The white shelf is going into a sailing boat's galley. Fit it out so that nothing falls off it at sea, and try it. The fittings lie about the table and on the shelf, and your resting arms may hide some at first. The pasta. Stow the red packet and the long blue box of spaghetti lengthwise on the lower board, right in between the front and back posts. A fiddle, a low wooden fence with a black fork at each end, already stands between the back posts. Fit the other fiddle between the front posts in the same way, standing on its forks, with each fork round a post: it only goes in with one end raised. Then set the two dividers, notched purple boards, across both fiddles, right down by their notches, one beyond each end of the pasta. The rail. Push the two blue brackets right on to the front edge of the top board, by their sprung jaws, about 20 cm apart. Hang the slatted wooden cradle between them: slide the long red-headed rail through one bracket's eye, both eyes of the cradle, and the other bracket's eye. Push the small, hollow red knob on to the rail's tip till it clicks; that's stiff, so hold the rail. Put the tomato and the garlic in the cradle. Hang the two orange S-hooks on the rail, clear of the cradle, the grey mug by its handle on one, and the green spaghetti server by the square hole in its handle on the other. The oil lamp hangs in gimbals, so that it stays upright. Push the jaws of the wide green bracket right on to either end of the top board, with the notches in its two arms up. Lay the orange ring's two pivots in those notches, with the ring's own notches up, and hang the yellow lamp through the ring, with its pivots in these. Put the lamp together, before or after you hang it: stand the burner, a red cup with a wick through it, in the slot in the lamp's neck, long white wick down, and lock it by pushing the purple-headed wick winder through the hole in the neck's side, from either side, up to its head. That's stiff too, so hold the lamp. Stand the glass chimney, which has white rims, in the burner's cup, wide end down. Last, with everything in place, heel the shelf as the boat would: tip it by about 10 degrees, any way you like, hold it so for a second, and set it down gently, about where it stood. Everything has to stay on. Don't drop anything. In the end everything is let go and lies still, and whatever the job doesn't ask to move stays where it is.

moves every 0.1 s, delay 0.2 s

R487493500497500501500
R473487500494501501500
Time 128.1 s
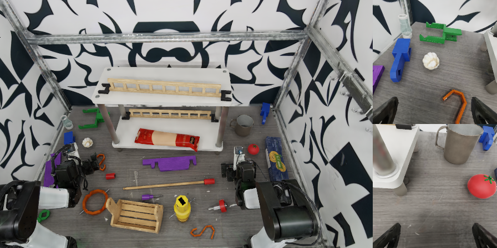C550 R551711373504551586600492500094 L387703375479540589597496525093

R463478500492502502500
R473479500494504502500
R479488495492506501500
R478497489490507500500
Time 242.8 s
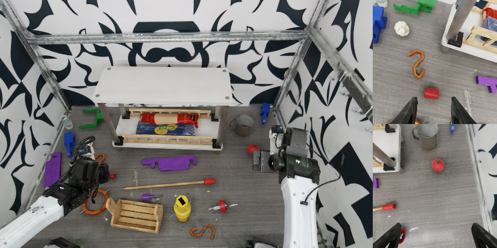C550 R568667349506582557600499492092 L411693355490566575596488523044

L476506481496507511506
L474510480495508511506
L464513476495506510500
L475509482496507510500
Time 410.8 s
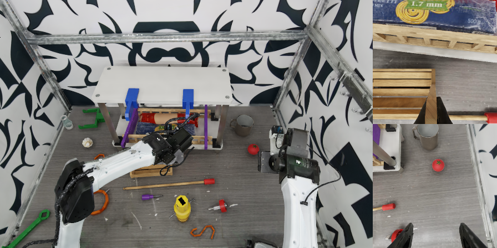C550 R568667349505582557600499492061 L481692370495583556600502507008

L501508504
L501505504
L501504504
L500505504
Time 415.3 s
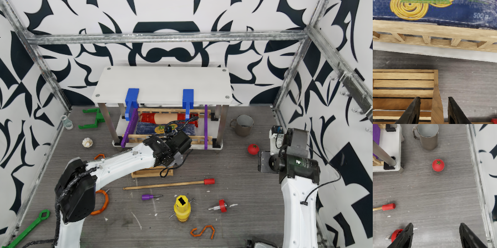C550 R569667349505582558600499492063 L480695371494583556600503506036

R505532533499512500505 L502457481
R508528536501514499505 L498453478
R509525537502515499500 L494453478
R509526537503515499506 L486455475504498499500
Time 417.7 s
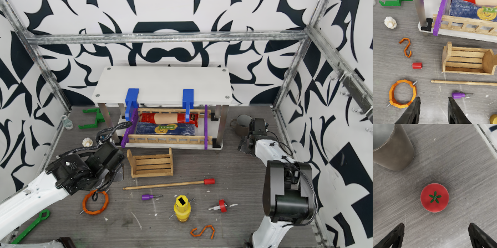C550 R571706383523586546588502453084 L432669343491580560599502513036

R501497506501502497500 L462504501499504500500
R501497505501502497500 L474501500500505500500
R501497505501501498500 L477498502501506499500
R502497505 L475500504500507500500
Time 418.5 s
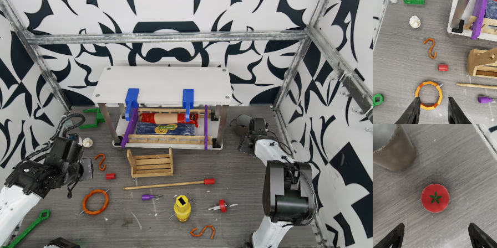C550 R571705384523586546588501452084 L407670344488582556599503517036

R502497505501501498500 L470496507502507499500
R502498505 L478496507503508499500
R502498505 L485494508503510499500
R502498505 L488492509504510500500
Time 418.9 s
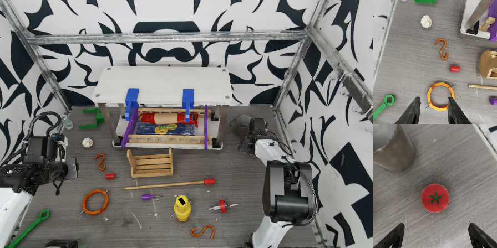C550 R571705384523586546588501452084 L396670343488583554598502518036

R502498505 L487491510504508500500
R502498505 L489489511505507500500
R502498505 L492487511505506500500
R502498504 L494487510505506500500
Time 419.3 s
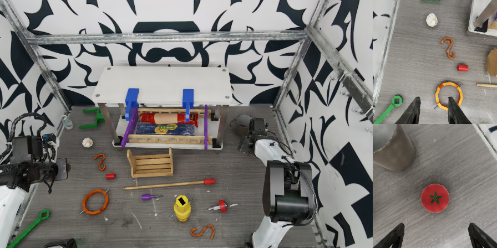C550 R571705384523586546588501452084 L390671344491584553599502514036

R501500502 L494488510505505500500
L494489509505505500500
L494490508504504500500
L494490508505504501500
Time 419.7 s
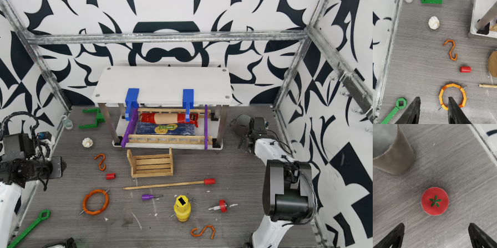C550 R572705385525585547588501452084 L387670345492584554599502513036

L497490507505504501500
L500491507505504500500
L501491507504504500500
L501491507504503500500
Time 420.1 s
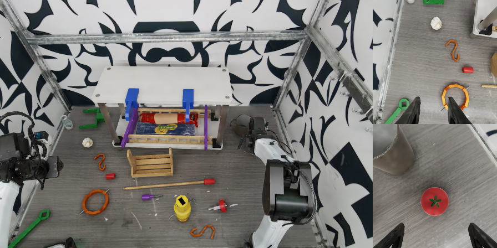C550 R572705385525585546588500452084 L385669345492584554599502512036

L501491507504503500500
L501491506504502500500
L502491506505502500500
L501492506505502500500
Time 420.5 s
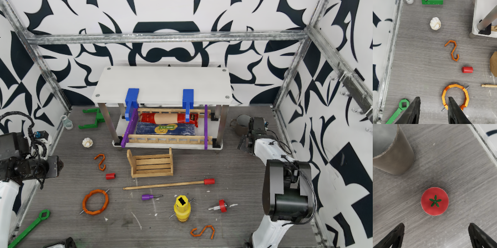C550 R572705385525585546588500452084 L385669345493584554599501511036

L501492506504502500500
L501492506504502500500
L501492506505502500500
L501492506505502500500
L501492506504502500500
L501492506504502500500
R500500500500499500500 L501492506504502501500
R500500501499497500500 L501492506504502501500
R501506504 L501492506504502500500
R503511507 L501492506504502500500
R504516508 L501492506504502501500
R504517509 L501492506505502501500
R505514511 L501492506504502500500
R506511511 L501492506504502500500
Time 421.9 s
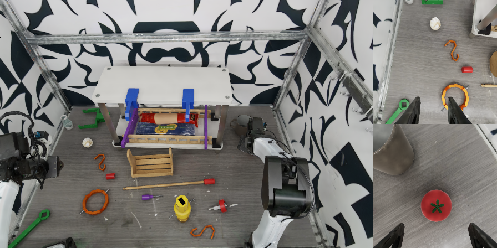C550 R572709387525586545588499453084 L385669345493584554599501511036

R505508510 L501492506504502501500
R504507508 L501492506505502501500
R503506506 L501492506505502501500
R504507506 L501492506504502500500
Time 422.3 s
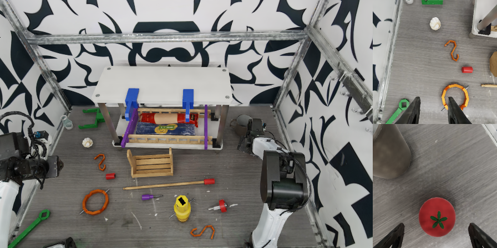C550 R573713390526585545588499453084 L385669345493584554599501511036

R504507505 L501492506504502500500
R503506505 L501492506504502501500
R502503503501500501500 L501492506505502501500
R501501502502502501500 L501492506505502500500
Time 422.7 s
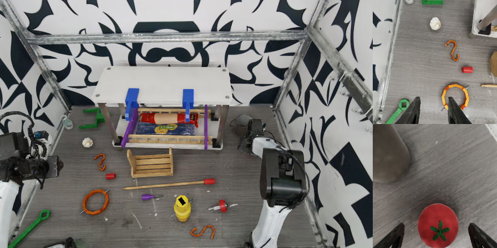C550 R574715391526585546588499453084 L385669345493584554599501511036

L501492506504502500500
L501492506504502501500
R502501498 L501492506504502501500
R502502497 L501492506504502501500
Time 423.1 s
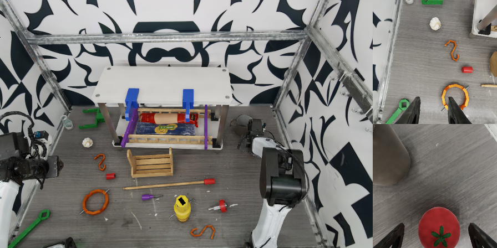C550 R574715392526584547588500452084 L385669345493584554599501511036

R502502497 L501492506504502500500
R501502497 L501492506504502500500
R501502497 L501492506504502501500
R501502497 L501492506504502501500
R501502497 L501493506504502500500
R501502497 L501492506504502500500
R501502497 L501493506504502500500
R501502497 L501493506504502501500
R501502497 L501493506504502501500
R501502497 L501493506504502501500
R501502497 L500493506504502501500
R501501498 L500493505504502501500
L500493505504502500500
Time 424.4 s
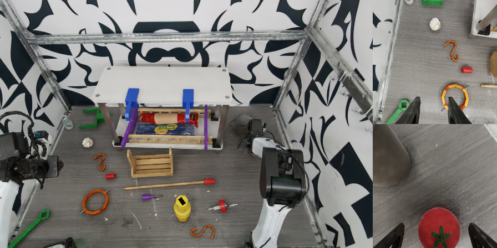C550 R575715392526585547587500451084 L385669345493584554599501511036

L501493505504502500500
L501493505504501500500
L500493505504501500500
L500493505504501500500
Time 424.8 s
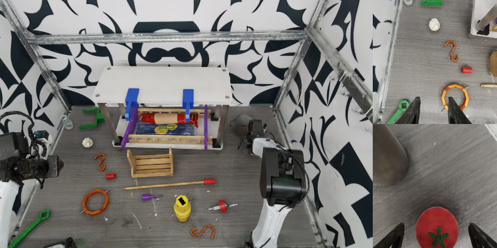C550 R575716392526585546587500451084 L386669345493584554599501510036

R499499500500499500495 L500493505504501500500
R499499500500499500495 L500493505504501500500
R499499500500499500492 L500493505504501500500
R499499500500499500492 L500494504503501501500
R499499500500499501492 L500495503
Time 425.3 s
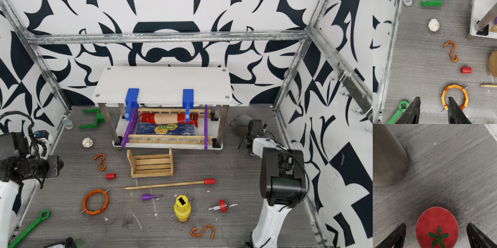C550 R575716392526585546587500451077 L386668346494583555600501510036

R499499500500499501492 L500497501
R499499500500499500492 L500498501
R499499500500499500492
R498499500500499500492
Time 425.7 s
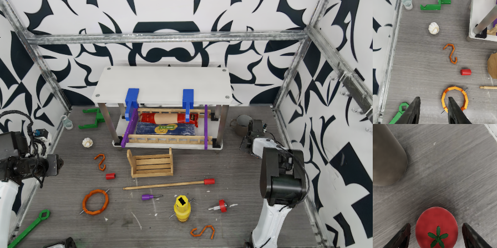C550 R575716392526585546587500451065 L385668346494582556600501510036

R498499500500499500492
R498499500500499500492
R498499500500499500492
R498499500500499500492
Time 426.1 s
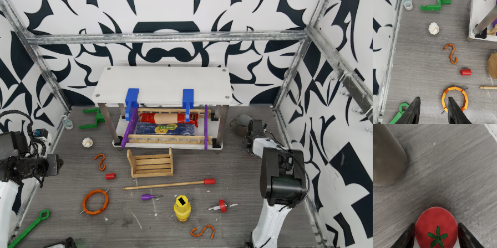C550 R575716392526585546587500451053 L385667347494582557600501509036

R498499500500499500492
R499500500500500500492
R499499500500500500492
R499499500500500500495
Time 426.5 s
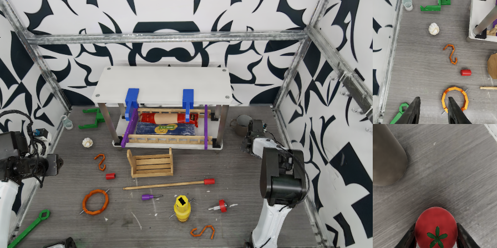C550 R575716392526585546587500451049 L385667347493582557600501509036

R499499500500500500506
hold
hold
hold
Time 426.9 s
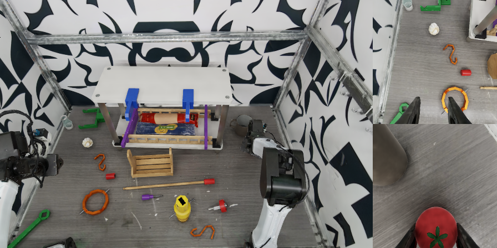C550 R575716391526585546587500451049 L385667347493582557600501509036

hold
R500484500
R500468500
R497455497500500501500
R494443497502499502500
R483454487503498503500
R471471478502496505500
R462487470500495507500
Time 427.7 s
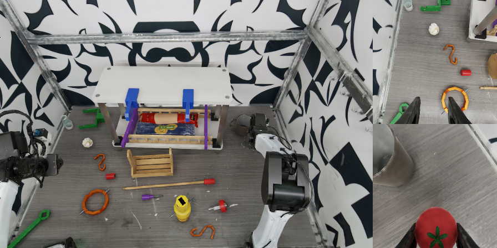C550 R574702391525584548588501452049 L385667347493582557600501509036

R471498476498497506500
R473498478498498505500
R472495479500498505500
R464493473500497505500
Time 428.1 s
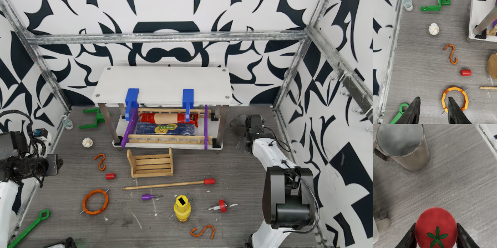C550 R565699383519585549590505456049 L385667347493582557600501509036

R473492480501498504500
R474492482501499503500
R473495480500499503500
R467496473498498502500
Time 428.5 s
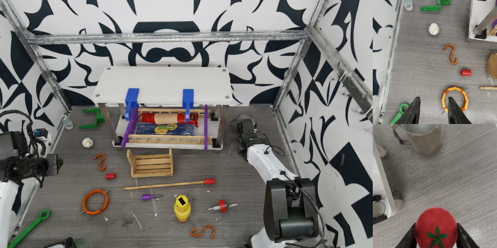C550 R555696377514585551592508461049 L385667347493582557600501509036

R476496480
R478495481499500500500
R477497479499501499500
R471497474498500498500
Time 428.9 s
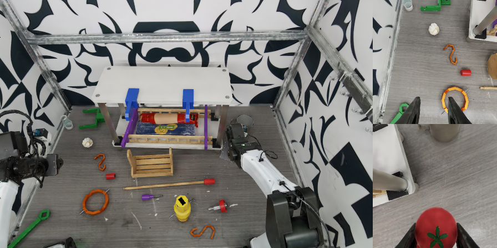C550 R544695371509585551593511466049 L385667347493582557600501509036

R479496480
R481496482498501498500
R480497481498501497500
R471495478498499497500
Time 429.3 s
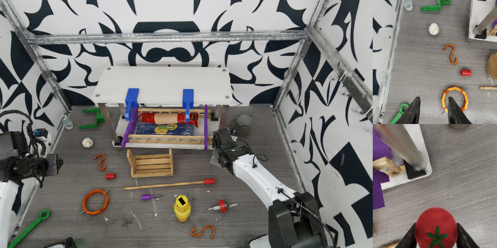C550 R534694365507586550595510470049 L385667347493582557600501509036

R479494484
R480491487500501497500
R477488489501501497500
R467487487501499496500
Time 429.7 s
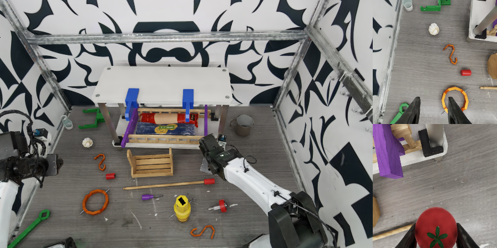C550 R525695358506588547596507474049 L385667347493582557600501509036

R477492491500500497500
R479497492498501495500
R477499491497500494500
R467497489498498494500
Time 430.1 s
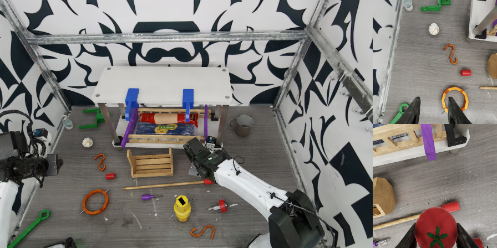C550 R514692354504588548597507479049 L385667347493582557600501509036

R476497492499498495500
R478497494499499495500
R475498496499498494500
R466497496499496493500
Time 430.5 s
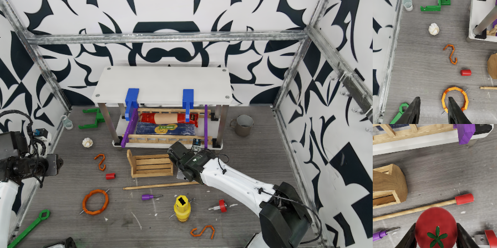C550 R503691351503589546599505485049 L385667347493582557600501509036

R475499496499497494500
R477499499499496494500
R476499502500495494500
R465498504500493494500
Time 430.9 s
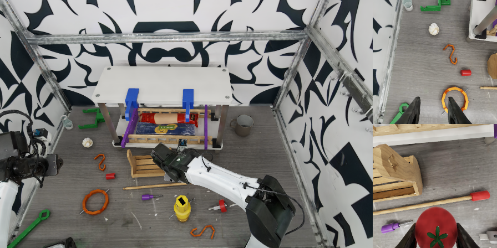C550 R492690349501589545600503492049 L385667347493582557600501509036

R474500502500494494500
R475501506501492494500
R475501510501491494500
R465500515502488495500
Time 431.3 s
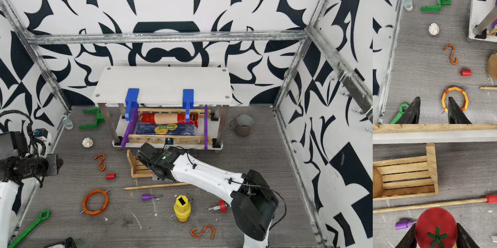C550 R481690350499589545600502499049 L385667347493582557600501509036

R461500519503486496500
R463502521503485496500
R466502522503485497500
R473502518502488498500
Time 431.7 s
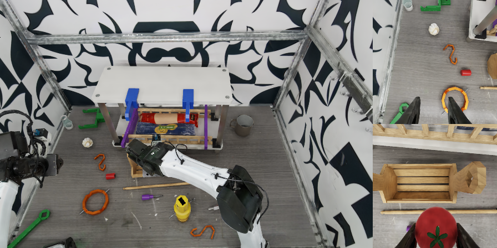C550 R470689356495588547599500510049 L385667347493582557600501509036

R478502518502489500500
R481502517503490501500
R482502518503491501500
R484502519503493501500
